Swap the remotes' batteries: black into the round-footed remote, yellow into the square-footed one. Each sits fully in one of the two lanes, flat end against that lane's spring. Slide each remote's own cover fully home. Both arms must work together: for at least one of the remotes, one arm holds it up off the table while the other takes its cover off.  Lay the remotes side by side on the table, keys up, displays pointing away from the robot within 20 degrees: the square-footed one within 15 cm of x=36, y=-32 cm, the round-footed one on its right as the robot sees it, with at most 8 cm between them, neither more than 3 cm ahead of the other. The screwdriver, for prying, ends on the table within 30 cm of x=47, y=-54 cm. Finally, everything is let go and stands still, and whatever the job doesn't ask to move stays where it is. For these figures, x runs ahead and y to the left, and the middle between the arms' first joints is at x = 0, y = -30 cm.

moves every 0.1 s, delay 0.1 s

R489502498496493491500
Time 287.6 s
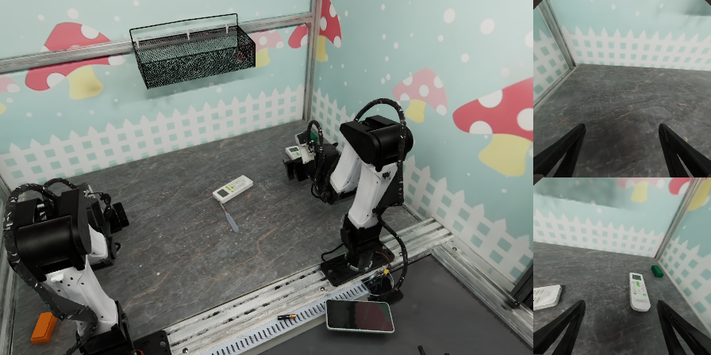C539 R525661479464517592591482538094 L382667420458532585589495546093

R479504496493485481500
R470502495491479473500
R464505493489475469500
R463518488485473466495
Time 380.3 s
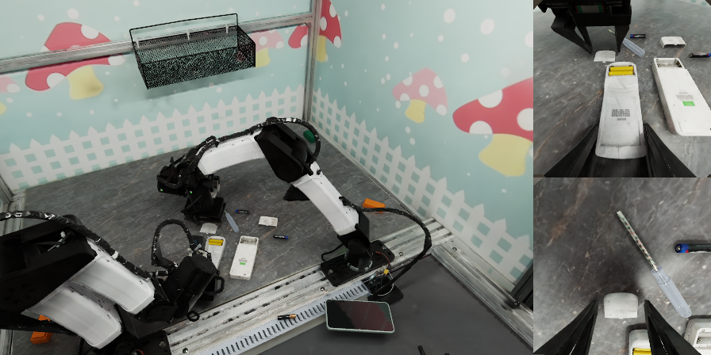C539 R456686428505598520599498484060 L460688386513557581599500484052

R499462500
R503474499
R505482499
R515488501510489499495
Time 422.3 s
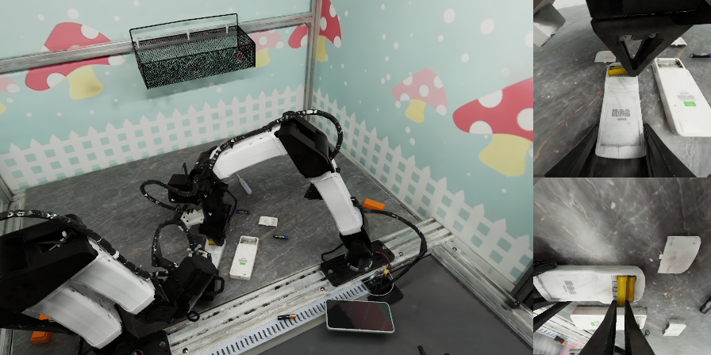C539 R466682406504600500515499599009 L459688386513556582599501484052

R492470503501501503500
R498478502
R500484502
R509488503500501500500
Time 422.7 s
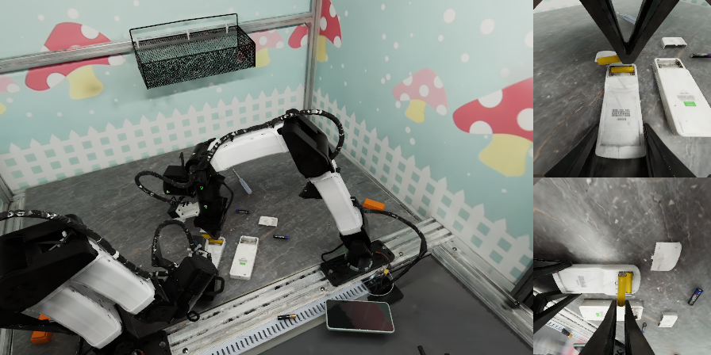C539 R464677406503600500515499599009 L459688386513556582599501484052

R516488505500501500500
R529488506500501499500
R538485508500501498500
R541483510500501499500
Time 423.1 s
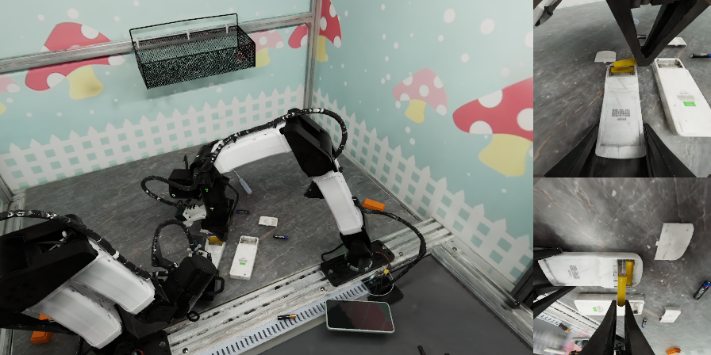C539 R471679406508600499514500599009 L459688386513556582599500484052

R541483511500501499500
R541487510500500498500
R539489509500500498500
R529494507
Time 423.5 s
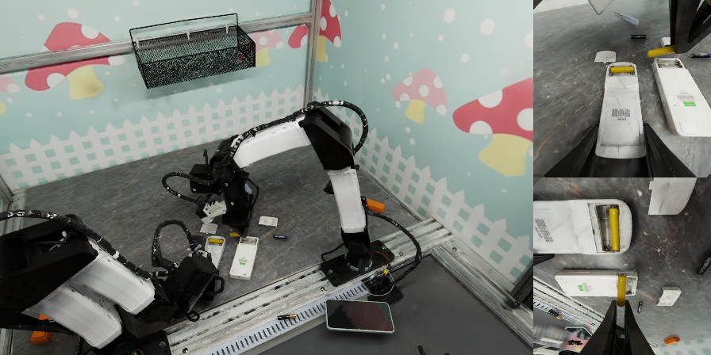C539 R484677408512599498515500599009 L459688386513556582599500484052

R520498506
R508501505
R501504506502500502500
R496502506502500504500
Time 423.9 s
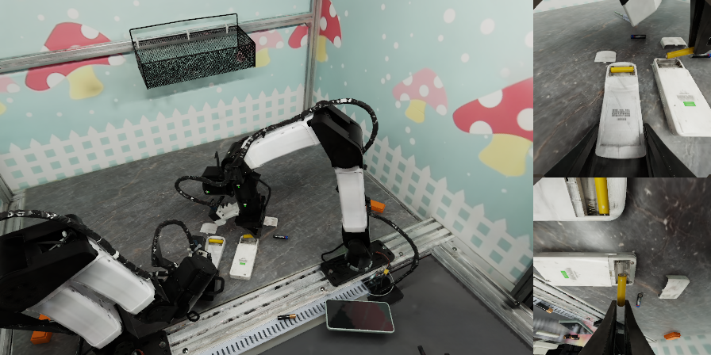C539 R492679408516599497515501599009 L459688386513556582599500484052

R495501506502501504500
R497500506502501503500
R497499505
R497498505
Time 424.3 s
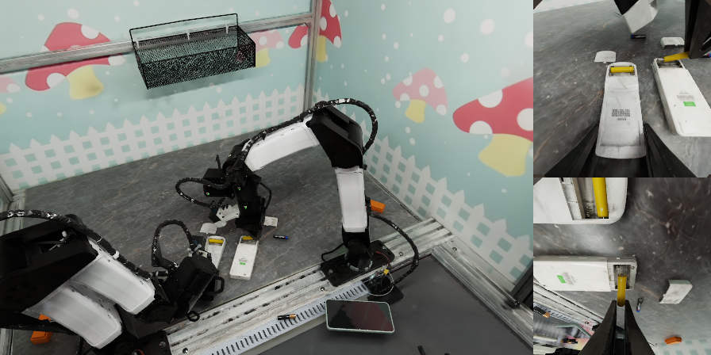C539 R491681408514599497514501599009 L459688386513556582599500484052

R498497505
R498497505
R499497505
R499497505
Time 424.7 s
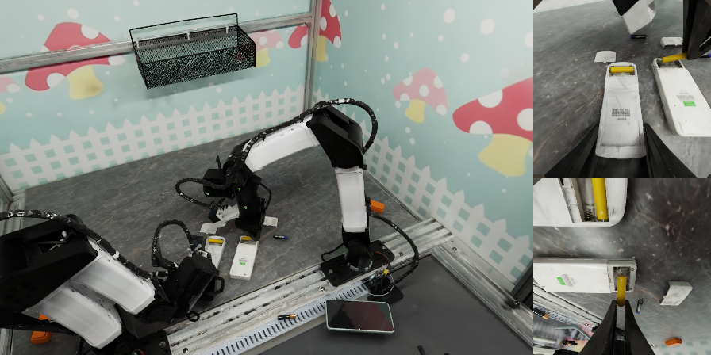C539 R491681408514599497514501599009 L459688386513556582599500484052

R499496505
R499496504
R499497503
R499497502
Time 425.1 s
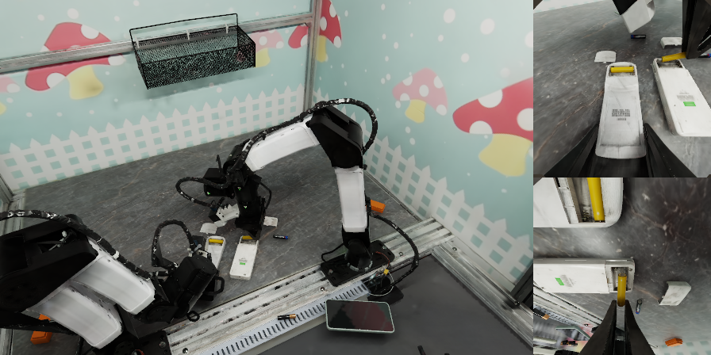C539 R491681409513599497515500599009 L459688386513556582599500484052

R499497502
R499497502
R499497501
R499497501
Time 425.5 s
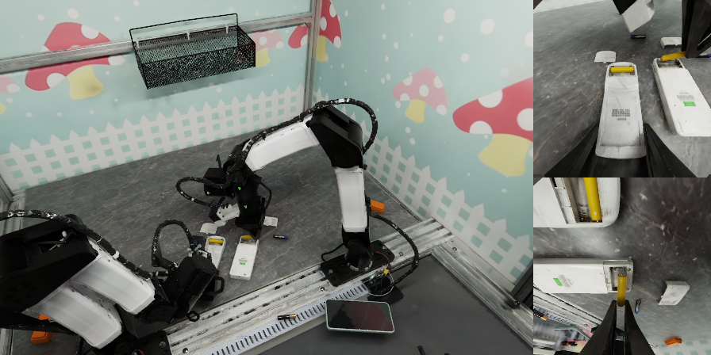C539 R491681409514599498515500599009 L459688386513556582599500484052

R499497500
R499498500
hold
hold
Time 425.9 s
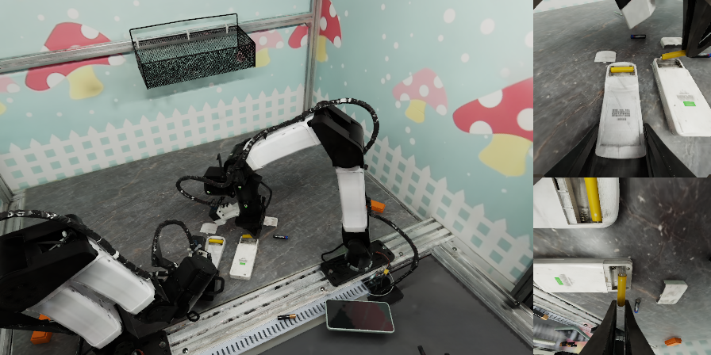C539 R491681410513599498515500599009 L459688386513556582599500484052

hold
R501501500499499500500
R502503500499498500500
R503505500499497499500
R504507499499496499500
R504508499499497499500
R505508499499497499500
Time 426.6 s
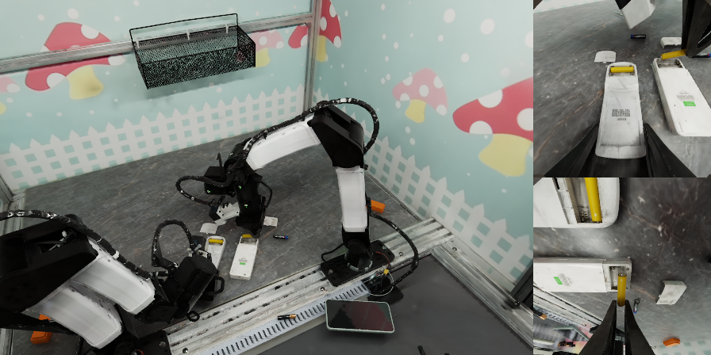C539 R491681410513599498514500599009 L459688386513556582599500484052

R504506499
R504505499
R503506499
R504507499
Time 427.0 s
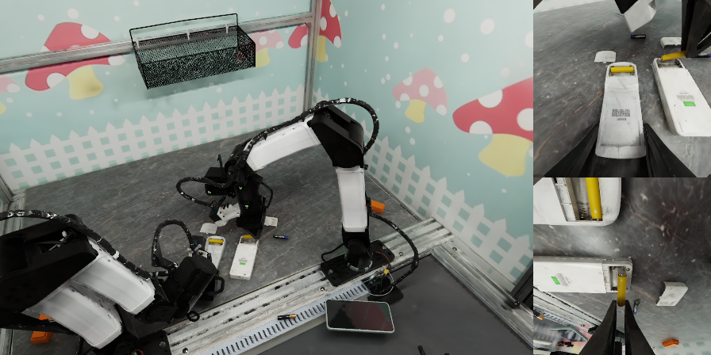C539 R491681410513599498512500599009 L459688386513556582599500484052

R504508499
R503509499
R503509499
R502509499
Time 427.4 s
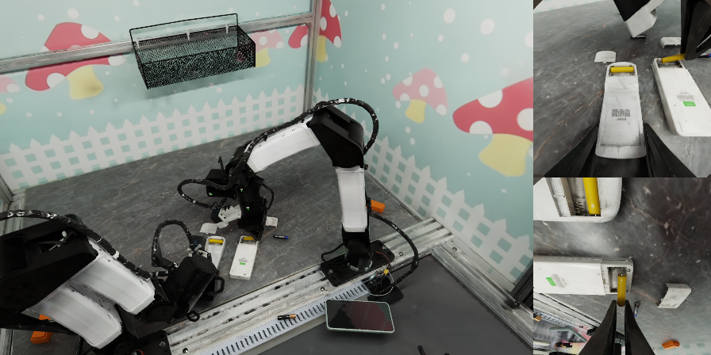C539 R492683410513599498512500599009 L459688386513556582599500484052

R502507499
R502506499
R502505499
R503505499
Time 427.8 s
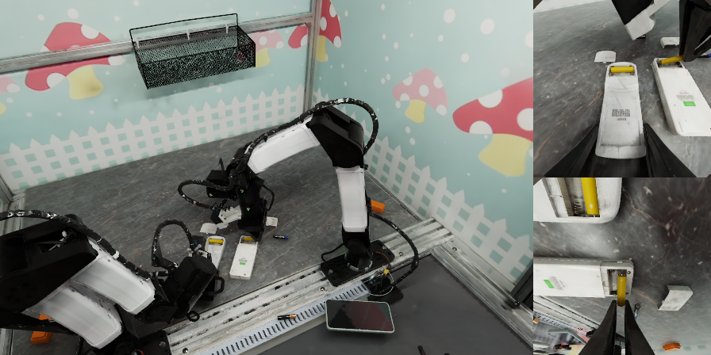C539 R492684410512599499512500599009 L459688386513556582599500484052

R502505499
R501505499
R498503500
R496503500
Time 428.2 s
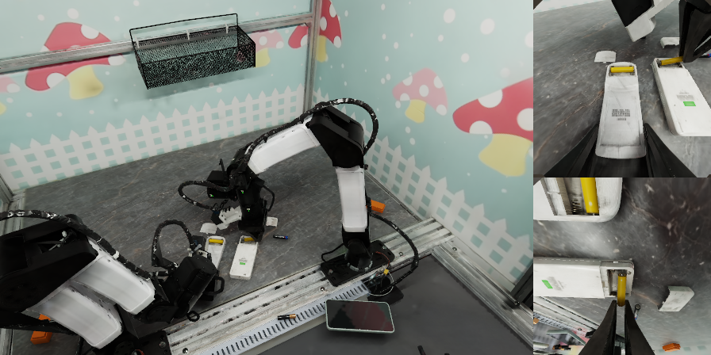C539 R492684410512599498512500599009 L459688386513556582599500484052

R495503500
R493503501
R493503501
R493503500
R495503500
R496503500
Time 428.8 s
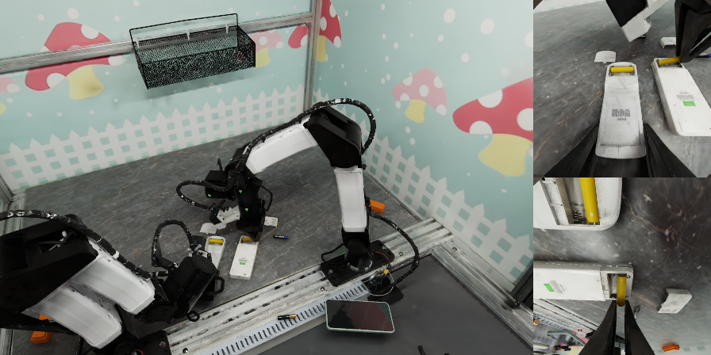C539 R491684410512599499511500599009 L459688386513556582599500484052

R497503499499500501500
R498504499500500503500
R498504499
R498504500
R498503500
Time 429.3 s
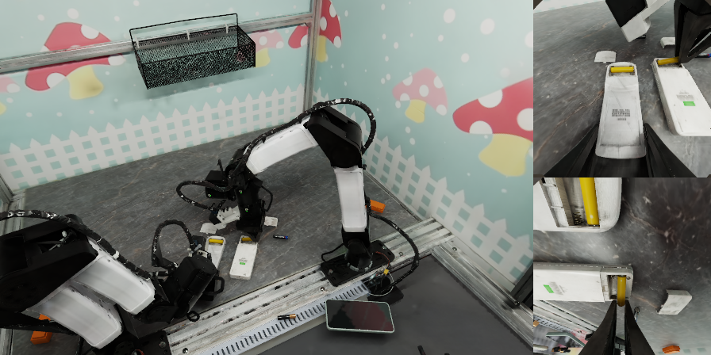C539 R490685410511599499511500599008 L459688386513556582599500484052

R498502500
R499502500
R499501499500500501514
R499500499500500500510
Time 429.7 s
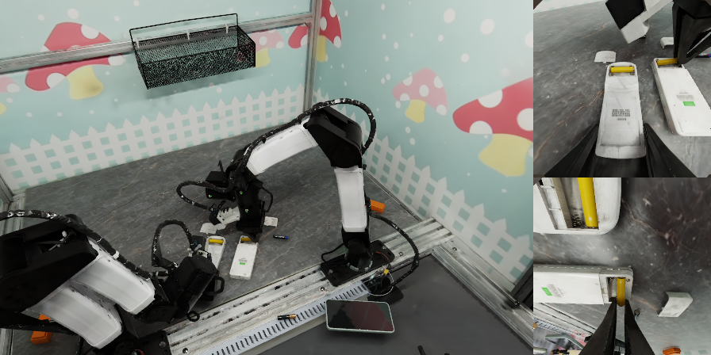C539 R490685410510599499511500599010 L459688386513556582599500484052

R500499499500500500506
hold
R501498499
R501498499
R500490499
R499482500
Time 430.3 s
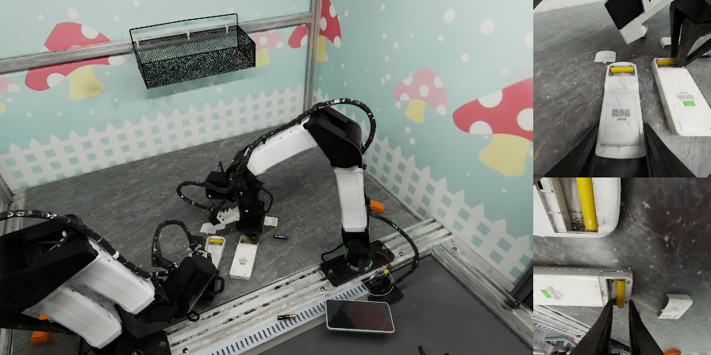C539 R490686410510600499511500599019 L459688386513556582599500484052

R498480500500501502500
R497480501501502504500
R499489500501503507500
R500497500501504508500
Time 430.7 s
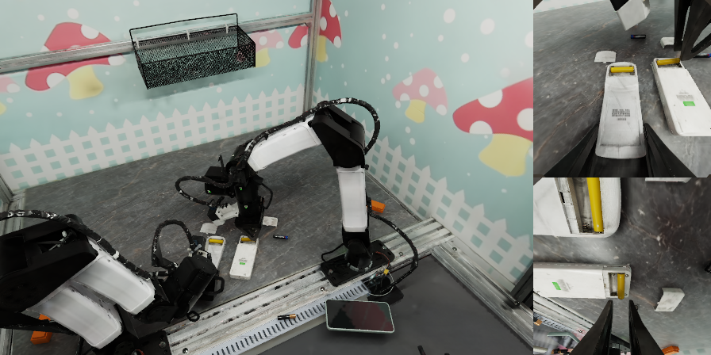C539 R489681411507600500511499599019 L459688386513556582599500484052

R500504500501504506500
R498506500500504504500
R494505501500503504500
R495504501500503503500
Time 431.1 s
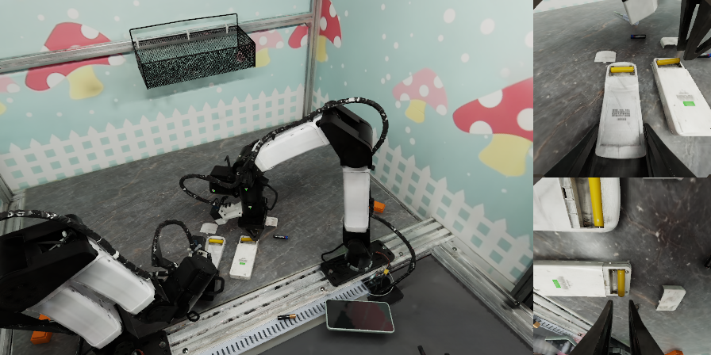C539 R490682410504600501513499599019 L459688386513556582599500484052

R497504501500502502500
R498503501
R498503500
R499502500
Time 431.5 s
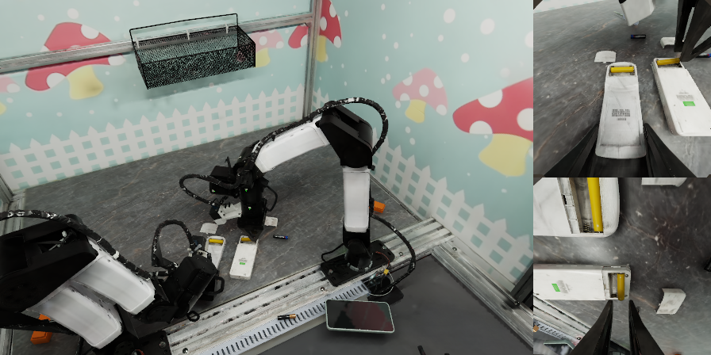C539 R489683410502600501513499599019 L459688386513556582599500484052

R499502500
hold
hold
R499502500499502501495
R499501500499502501495
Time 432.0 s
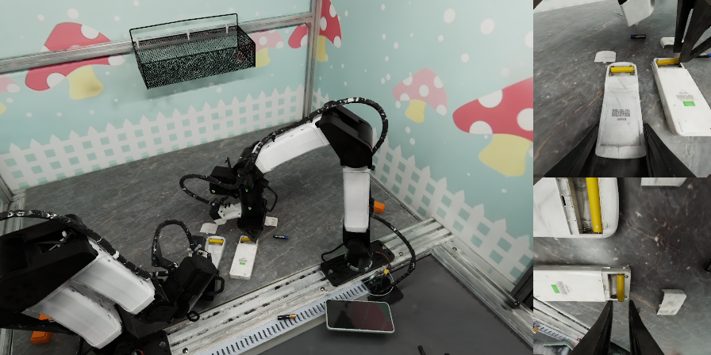C539 R489683410502600501513499599018 L459688386513556582599500484052

R499501500500501500492
R499500500500501500493
R499501500500500500494
R499502500500500500495
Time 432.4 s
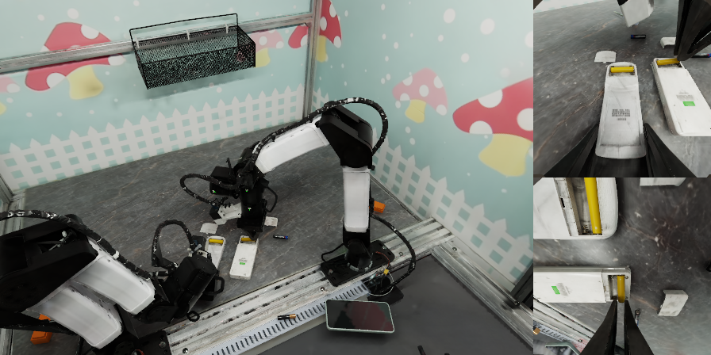C539 R489683410501600501515499599005 L459688386513556582599500484052

R500505500
R501507499
R502508499
R502508499
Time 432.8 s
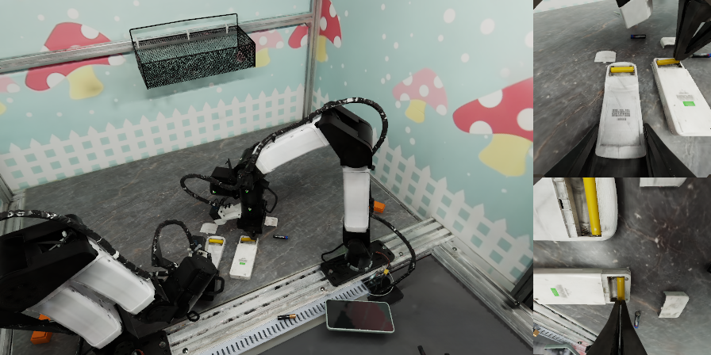C539 R489684410501600501515499599000 L459688386513556582599500484052

R500507500
R500507500
R501509499
R501512499
R502513499
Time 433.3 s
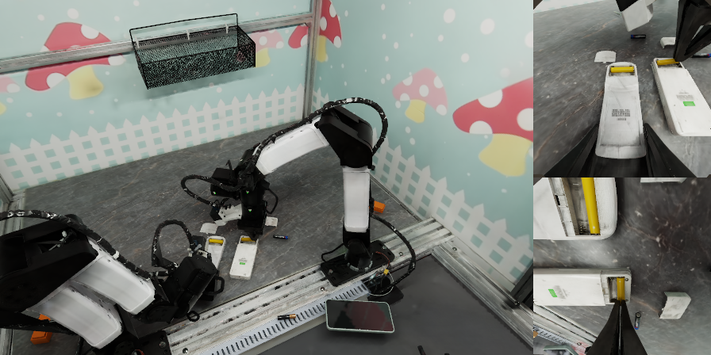C539 R489684410500600501515499599000 L459688386513556582599500484052

R502514499
R502514499
R500510499
R502510499
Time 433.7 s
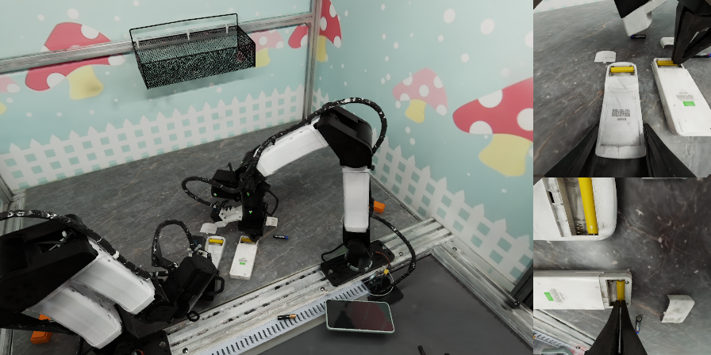C539 R489686410500600501515499599000 L459688386513556582599500484052

R502510499
R502510499
R502510499
R502510499
R502510499
R502510499
R502510499
R502510499
R502510499
R502510499
R502510499
R502510499
R501500499
R500491500
R497482500
R494473500
R476475499501499499508
R463481498502499498508
R452489497503500497512
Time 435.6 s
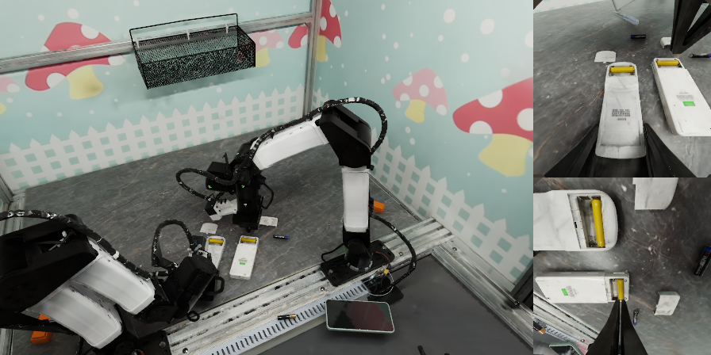C539 R484680411498600501516499599003 L459688386513556582599500484052

R449493495505499496507
R452493495505500496509
R455492497506500496506
R473498499505500496500
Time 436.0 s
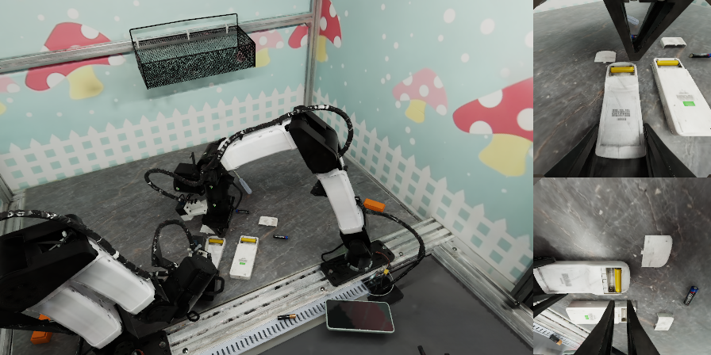C539 R465679410498600503515497599015 L459688386513556582599500484052

R489504500504500496500
R504509500503500495500
R504510501503500496500
R504509500503499497500
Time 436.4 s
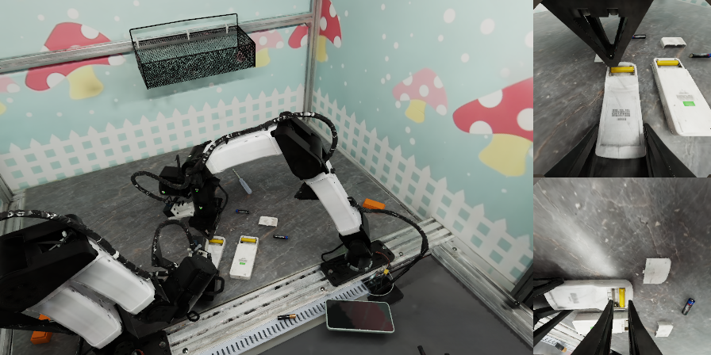C539 R459680410500600504516496599017 L459688386513556582599500484052

R503509500503499497500
R502507500503499498500
R500506500503499499500
R501505500503499499500
